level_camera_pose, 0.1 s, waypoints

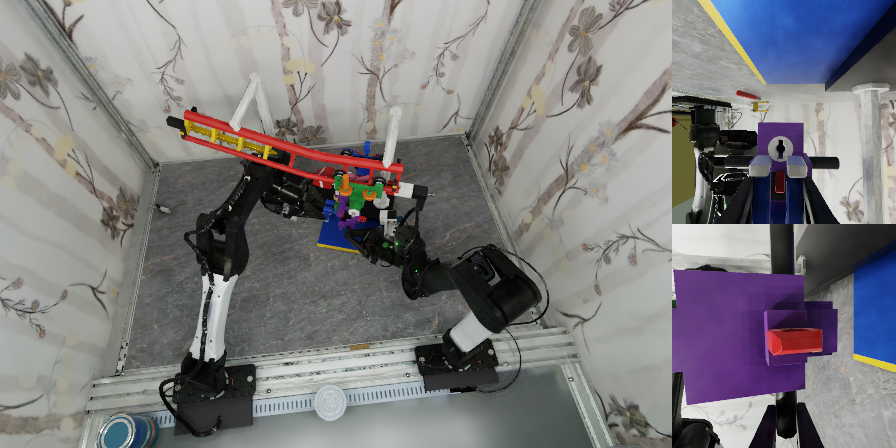R 22 834 454, -81 21 54, 21 98 -6, 14. L -52 834 530, 85 48 -23, 27 -2 96, 34. Camera 961, -2 86 51, 100 2 0
R506709363419521554521598494014 L487709382585548477527498596034

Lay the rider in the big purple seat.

R505709363419520555520598494000 L489707382585549479526498597021
